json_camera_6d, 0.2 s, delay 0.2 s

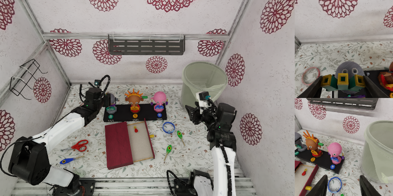R 219 37 722, -37 -47 80, 92 -30 25, 52. L -261 -17 868, -4 -40 92, 100 5 6, 65. Camera 887, 1 -64 -77
{"right": {"position": [0.219, 0.037, 0.722], "rotation": [-0.125, -0.831, -0.542, 0.919, -0.303, 0.253], "gripper": 0.052}, "left": {"position": [-0.261, -0.017, 0.868], "rotation": [0.074, -0.914, -0.398, 0.997, 0.053, 0.062], "gripper": 0.065}}

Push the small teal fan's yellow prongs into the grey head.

{"right": {"position": [0.219, 0.037, 0.722], "rotation": [-0.125, -0.831, -0.542, 0.919, -0.303, 0.252], "gripper": 0.052}, "left": {"position": [-0.251, -0.047, 0.863], "rotation": [0.013, -0.831, -0.555, 0.999, -0.010, 0.038], "gripper": 0.054}}
